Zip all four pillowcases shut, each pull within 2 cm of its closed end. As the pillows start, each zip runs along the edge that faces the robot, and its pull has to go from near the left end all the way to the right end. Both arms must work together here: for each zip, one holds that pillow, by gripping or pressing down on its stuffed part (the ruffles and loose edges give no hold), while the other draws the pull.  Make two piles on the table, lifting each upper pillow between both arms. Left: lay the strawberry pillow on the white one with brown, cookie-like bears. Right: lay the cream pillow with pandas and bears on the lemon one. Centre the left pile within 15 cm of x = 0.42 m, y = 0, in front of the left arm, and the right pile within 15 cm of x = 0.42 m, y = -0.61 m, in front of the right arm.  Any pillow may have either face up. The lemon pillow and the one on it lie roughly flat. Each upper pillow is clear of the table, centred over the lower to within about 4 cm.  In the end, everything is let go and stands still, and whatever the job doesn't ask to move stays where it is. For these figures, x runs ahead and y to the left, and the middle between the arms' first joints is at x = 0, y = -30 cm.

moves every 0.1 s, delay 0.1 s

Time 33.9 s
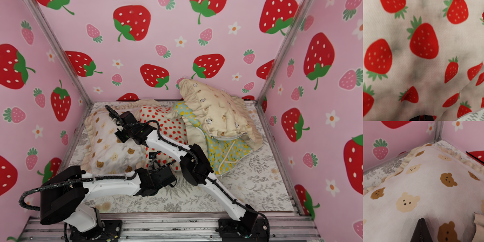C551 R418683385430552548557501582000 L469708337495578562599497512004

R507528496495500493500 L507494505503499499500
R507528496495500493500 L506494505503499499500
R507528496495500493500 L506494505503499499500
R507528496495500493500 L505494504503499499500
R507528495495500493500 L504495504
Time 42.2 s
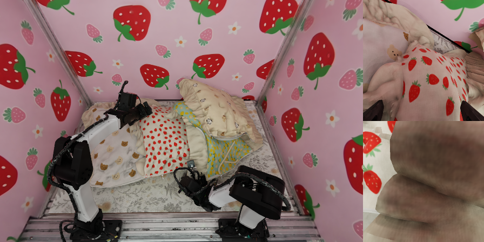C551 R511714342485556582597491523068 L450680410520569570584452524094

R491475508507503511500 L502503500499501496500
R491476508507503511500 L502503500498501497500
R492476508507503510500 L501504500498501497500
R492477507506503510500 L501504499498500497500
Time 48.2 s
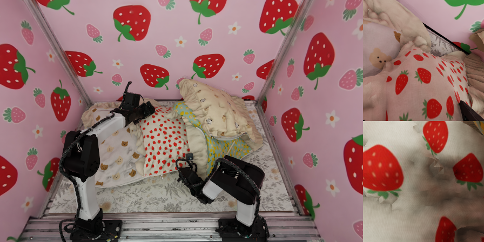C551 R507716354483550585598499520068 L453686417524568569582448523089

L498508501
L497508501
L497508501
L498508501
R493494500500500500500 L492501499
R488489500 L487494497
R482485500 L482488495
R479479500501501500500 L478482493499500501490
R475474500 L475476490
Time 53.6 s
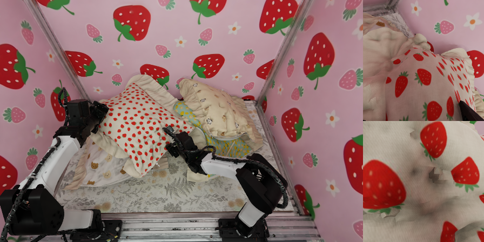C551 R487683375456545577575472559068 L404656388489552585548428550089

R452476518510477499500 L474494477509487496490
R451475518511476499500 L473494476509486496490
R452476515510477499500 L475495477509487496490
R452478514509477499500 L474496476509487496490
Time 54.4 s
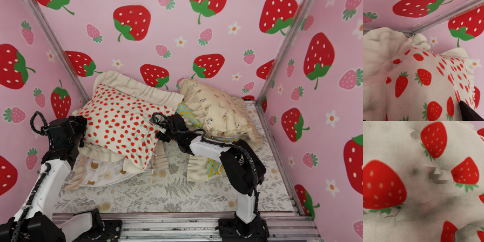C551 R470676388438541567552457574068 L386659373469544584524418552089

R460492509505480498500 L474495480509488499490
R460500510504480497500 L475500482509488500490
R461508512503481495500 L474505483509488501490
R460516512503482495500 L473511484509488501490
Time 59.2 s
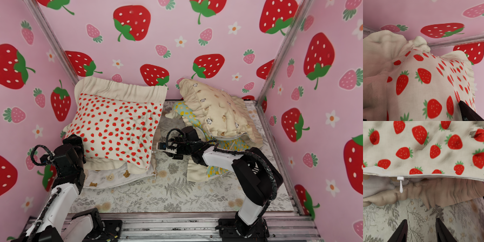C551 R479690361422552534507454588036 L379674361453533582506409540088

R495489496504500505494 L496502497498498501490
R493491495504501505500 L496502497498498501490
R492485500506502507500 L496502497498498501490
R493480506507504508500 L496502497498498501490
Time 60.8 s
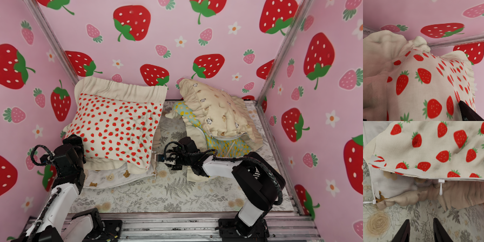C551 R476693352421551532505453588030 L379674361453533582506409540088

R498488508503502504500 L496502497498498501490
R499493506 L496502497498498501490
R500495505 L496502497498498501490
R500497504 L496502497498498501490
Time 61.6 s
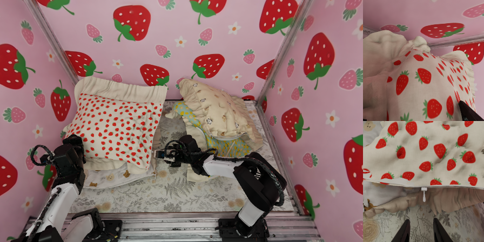C551 R476690354419547535509450586030 L379674361453533582506409540088

R500502499 L496502497498498501490
R500502499 L496502497498498501490
R500502499 L496502497498498501490
R500502499 L496502497498498501490
R500502499 L496502497498498501490
R500502499 L496502497498498501490
L496502497498498501490
R500502499 L496502497498498501490
R500502499 L496502497498498501490
L496502497498498501490
R493505503 L496502497498498501490
R487507505499499499500 L496502497498498501490
R483509508 L496502497498498501490
R483510507 L496502497498498501490
R487508503 L496502497498498501490
R489507502499499500495 L496502497498498501490
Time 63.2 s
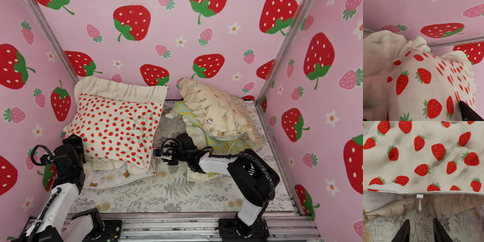C551 R472691357420548535508450586030 L379674361453533582506409540088

R490506502499499501495 L496502497498498501490
R489508502499499501492 L496502497498498501490
R488508502499499500493 L496503497498498501490
R487507502 L496502497498498501490
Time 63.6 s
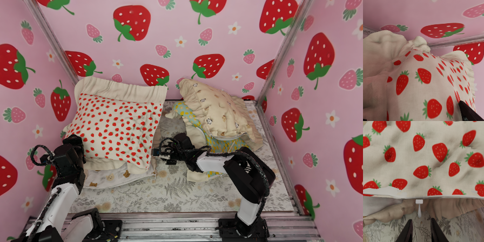C551 R470693358420548535508451587022 L379674361453533582506409540088

R489506502 L496502497498498501490
R492506501499500501495 L496502497
R495506500499500500495 L496502497498498501490
R495504499 L496502497498498501490
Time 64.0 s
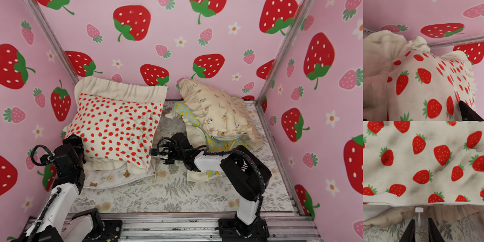C551 R468693359419548535508450587017 L379674361453533582506409540088

R496504499 L496502497
R496504499 L496502497498498501490
R496504499 L496502497
R496504499499499501495 L496502497
R497502499500500501495 L496502497498498501490
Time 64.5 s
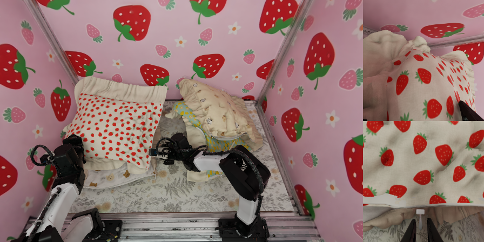C551 R467694359420548534508451587015 L379674361453533582506409540088

R499501500500500501494 L496502497
R499499499500500500495 L496502497498498501490
R500500499500500500495 L496502497498498501490
R501501499500500500495 L496502497498498501490
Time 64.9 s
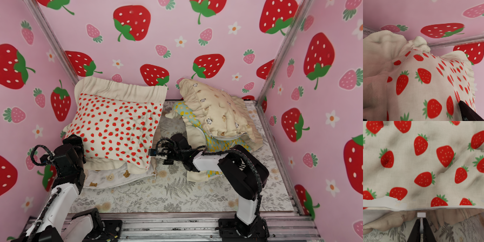C551 R467694359419548534508451587004 L379674361453533582506409540088

L496502497
L496502497
L496502497498498501490
L496502497498498501490
R501501499500500500506 L496502497
L496502497498498501490
L496502497
L496502497498498501490
L496502497498498501490
L496502497498498501490
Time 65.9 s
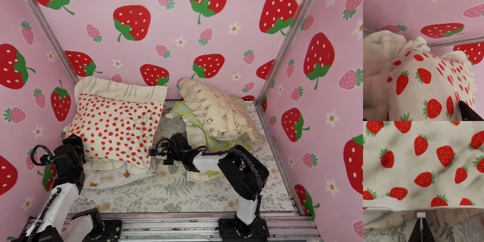C551 R467694359419548535508451587003 L379674361453533582506409540088

L496502497
L496502497
R504494513 L496502497
R506487526 L496502497
R505485526 L496502497
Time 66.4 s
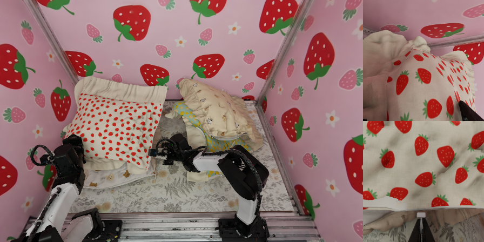C551 R467694359419547534508451587003 L379674361453533582506409540088

R507481534 L497502498
R508480539 L497501498
R507482534 L497501498
R508482537 L498500499
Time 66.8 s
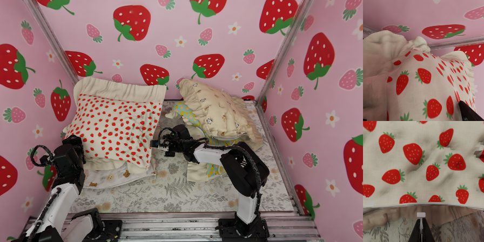C551 R468689368419547533507451587003 L379674360452534581504409541088

R509482539 L498499499499500503490
R508484535 L498499499499500503490
R509483537 L498499500499501503490
R510483539 L498499500499501503490
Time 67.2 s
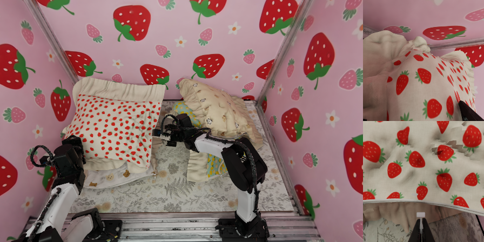C551 R470683378418547533507451587003 L378675360452534581503409541088

R509486535 L498499500499501503490
R510485537 L499499501499501504490
R511486538 L499499501499501504490
R510488534 L499498501499501504490
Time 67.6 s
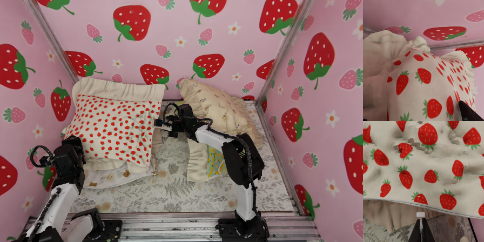C551 R471677387418546533508451587003 L378675360452534581503409541088

R512488536 L499499501499502504490
R512489535 L500499501499502504490
R512490533 L500498501499502504490
R511493530 L500499501498502504490
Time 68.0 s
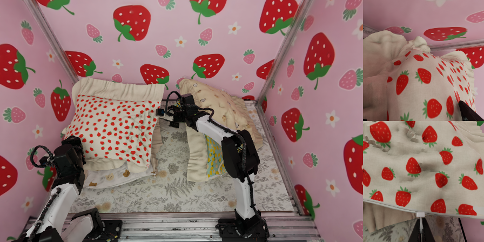C551 R473672397418546533508451587003 L378675360451534580502409541088

R510496525 L500498501499502504490
R510497524 L500498501499502504490
R510499520 L500498501499502504490
R509501518 L500497501499502504490
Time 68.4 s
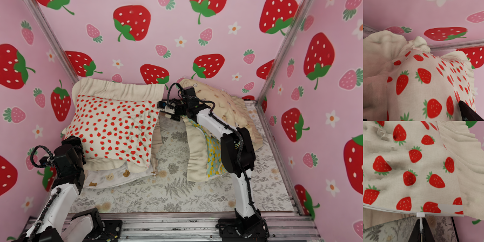C551 R474668404418546533508451587003 L378675360451535580502409541088

R509502516 L500497501499502504490
R509502516 L499497502499502505490
R509503515 L499497502499502505490
R509503515 L499497501499502505490
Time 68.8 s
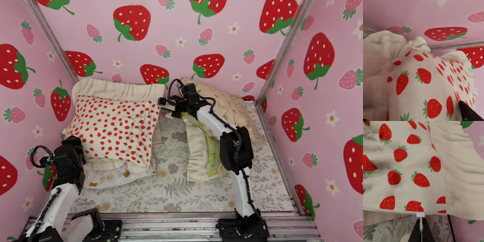C551 R475666407418546533508451587003 L378675359451535580502409541088

R508504514 L499497501499502505490
R508505511 L499497501499502505490
R507507508 L499497501499502505490
R507508507 L500497501499502505490
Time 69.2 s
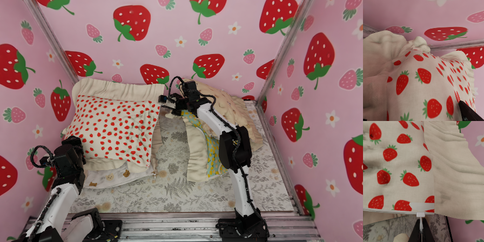C551 R475665409418546533508451587003 L378675359451535580502409541088

R507508507 L499497501499502505490
R507508507 L499497501499502505490
R507508506 L499497502499502505490
R506509504 L499497502499502505490
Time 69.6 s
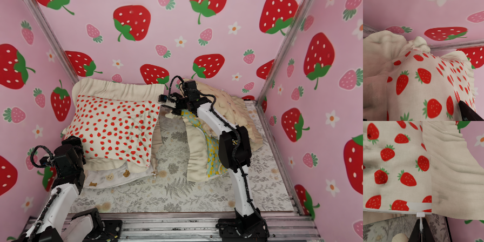C551 R475665410417545533508451587003 L378675359451535580502409541088

R506509503 L499497501499502505490
R506509503498501498500 L499498501499502505490
R505508503498501498500 L499497501499502504490
R505508502498501498500 L499498501499502504490
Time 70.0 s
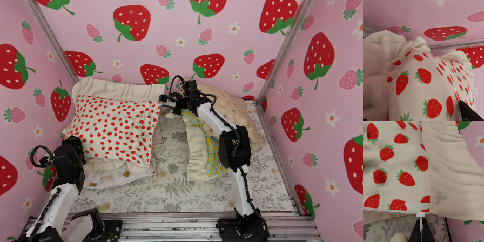C551 R476665410417545533507450586003 L378675359452535580502409541088

R504508501498501498500 L499498501499502504490
R504508501498502498500 L499498502499502504490
R504508501498502498500 L499498502499502504490
R504508500498502498500 L499498501499502504490
R503507500498502498516 L499498501499502504490
R503507500498502498516 L499498501499502504490
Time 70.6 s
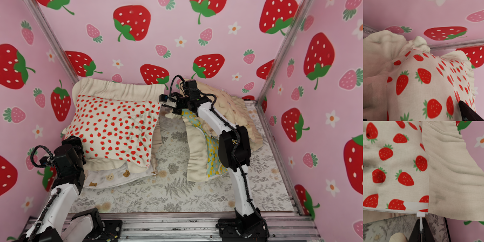C551 R476665410417546533507450586006 L378675360452535580503409541088

R501505500498501499511 L499498501499502504490
R501507496496500499500 L499498501499502504490
R501507495496500499500 L499498501499502504490
R500507495496500499500 L499498501499502504490
R507503492496502499500 L503492501496501506490
R513500490496504499500 L507485501493500508490
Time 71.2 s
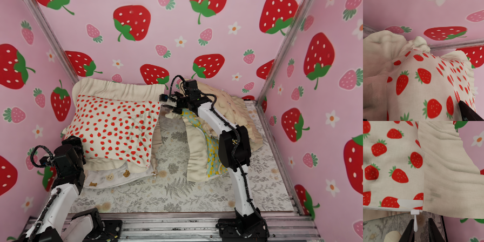C551 R476664412418545535508448585018 L378675360451535580503409541088

R519496486495506499500 L511480501490499511490
R524493483494508499500 L513481502488499510490
R528488479493512499500 L515482504488500510490
R529482477493514499500 L515483506488501509490
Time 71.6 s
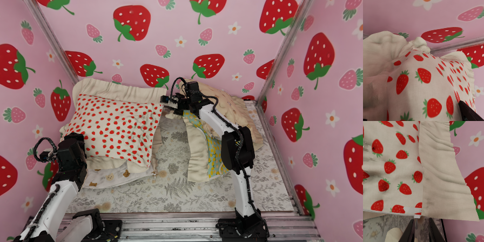C551 R479664409419545539511447584019 L380669360445536575511414549088

R527474475495516501500 L516482508489502509490
R522466474498517502500 L517482509489502508490
R510464480501512504500 L514489507492503505490
R500462487504507505500 L511495505495504502490
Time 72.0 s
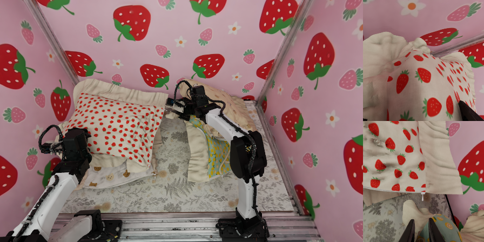C551 R489666403430554547522453586019 L383663361439538570518421558088

R491462492506501507500 L510501504497505500490
R488462491506498507500 L511503504497506500490
R488462490507498507500 L510503504497506499490
R488462490507498507500 L510503504497506499490
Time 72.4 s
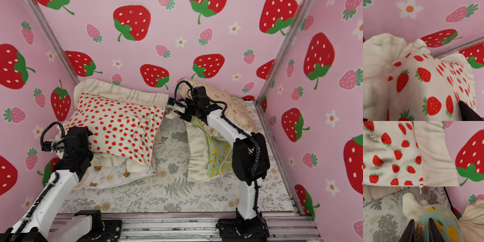C551 R491666403434555551527454585019 L383663362437537568518422560088

R488463491507497507500 L510503504497506499490
R488467493507496507500 L509503504497506499490
R488476495506496505500 L507504503497505499490
R489486497503496504500 L507504503498505499490
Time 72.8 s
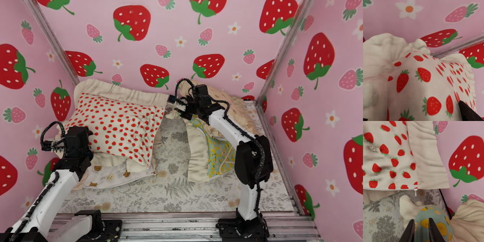C551 R491658402432550554529451582019 L383662362437538568519422560088

R493494499501497503500 L507504503498504499490
R496497500 L507504503498504499490
R498497502 L506504502498504499490
R499499502 L505504502498504499490
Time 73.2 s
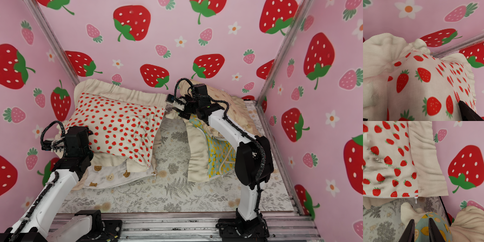C551 R489657401430548552529452583019 L383662362438538568519422560087

R500500502 L505504502499503499490
R500500502 L505505502498503499490
R501501502 L504503501
R501502502 L503503501
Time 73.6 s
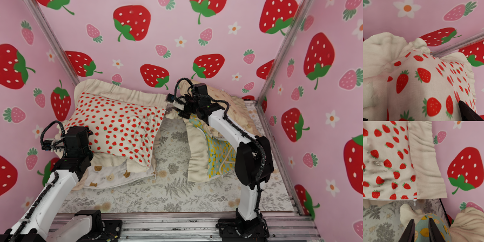C551 R489656401429547553528451582019 L384662362438538569520423560087

R501503501 L503503501
R501504501 L503503501
R501504501 L502503501
R501504501 L502503502
R500504501 L502503501
R500504501 L502503501
R500504500 L503503502
R500503501 L502503502500502499514
R500503501 L502503501500502499508
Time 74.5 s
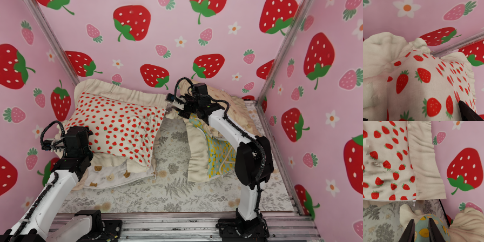C551 R489656401429547553529451582019 L384662362439538569520423560087

R500503501 L502503501500501499508
R500502500 L501490507509498496500
L502486510512498495500
L502486510513499495500
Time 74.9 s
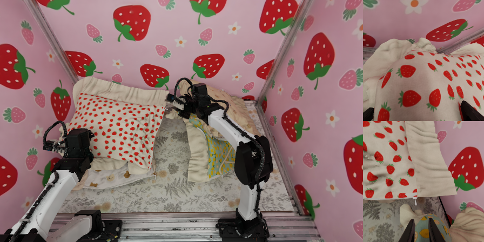C551 R489657401429548552528451583019 L384667359439545565524432569094

R510495495500501500500 L501479507513499495500
R520491490499502500500 L500474504513499495500
R528489488498505502500 L499469501513499495500
R535486488497508503500 L499463501515498495500
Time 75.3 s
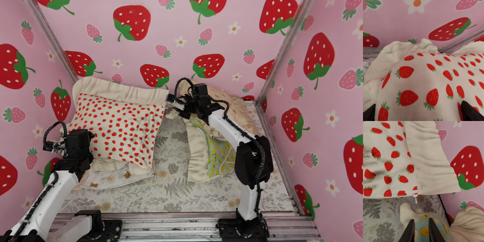C551 R490657401430548553529452583019 L384668358439547564525435571094

R537483490496510505496 L497454499517497495500
R536484492496511506500 L494446496519495495500
R535490492494512506494 L491434495521493496500
R536493493493513506500 L488422494524491497500
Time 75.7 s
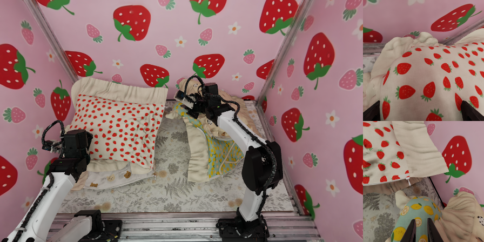C551 R501653400434547558539456581015 L387667354446554565529440574095

R525494493495509504500 L486426498526489497500
R523494493496509504500 L484423500526487498500
R523494493496509503500 L485421502525487498500
R520496493497507502500 L484426505526487498500
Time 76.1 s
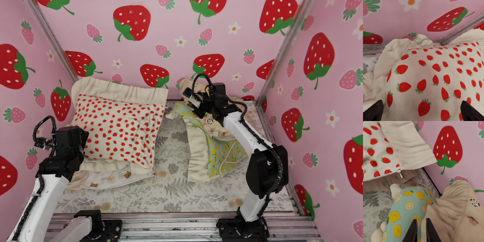C551 R509652400437548562549463579013 L388656352448555565530440574095

R520494494498507502500 L484428505526487498500
R523494493497508503500 L493431508523490497500
R528494492496510504500 L502424514522493496500
R524494493497508503500 L500430514524492497500
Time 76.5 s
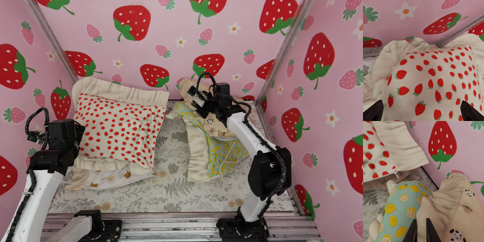C551 R514651401441548565556467576013 L389647353450556566532442575095

R519494493498507502500 L497440511525491496500
R517495493497506502495 L503450513522492495500
R521496492496508502495 L514447521521496494500
R526494493496509503500 L523444527522499492500
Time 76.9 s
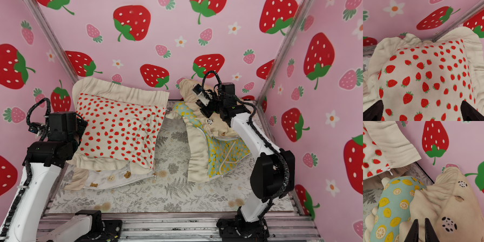C551 R519650401443548567561470573007 L396643355456560567538445574095

R528492492497510503500 L524446527521499491500
R528492492497510504500 L525448527520499490500
R526494492496510504500 L525449528520499489500
R526495492495510504500 L528454523520498489500
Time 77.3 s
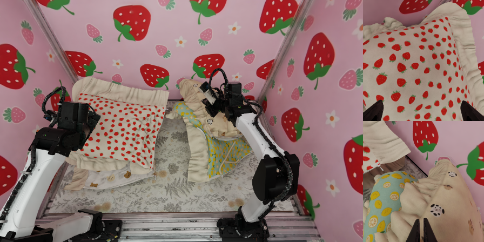C551 R527648401448548570569475568007 L408640361468565569549449571095

R526496492495509503500 L530459518520497488500
R526495492496509503500 L530460515520495488500
R525493493497509503493 L529462513520493487500
R524492494498509503493 L529464511521491487500
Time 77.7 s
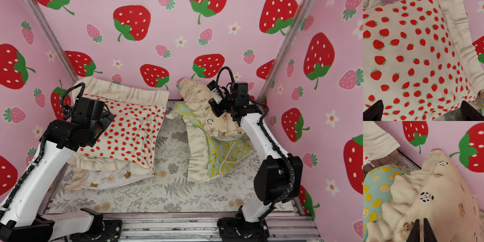C551 R534649401453551572575481563000 L423641361479570568558452566095

R523493496498509503500 L530466509521490486500
R517493496498507502500 L516462513523486487500
R517495498498507503500 L515463515522486486500
R517497501499508503500 L520463516522486485500
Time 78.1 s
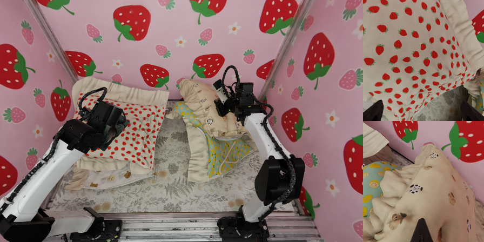C551 R539649402456552573579485559000 L434644357485573567563455563095

R521499504499509503500 L528464515522488485500
R516499503499507502500 L521462517522487484500
R516502505499507502500 L521464517522486483500
R517505508498508502500 L525464518521486483500
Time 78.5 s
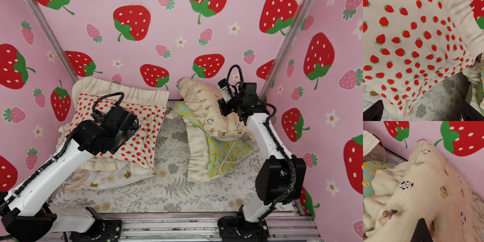C551 R543649402459553575583488554000 L443647355489575566567457561095

R520508510498509503500 L534465516521488482500
R517506509498508502500 L526465519521487482500
R517504509499508502500 L525466519520487481500
R517503510500508502500 L530465519520487481500
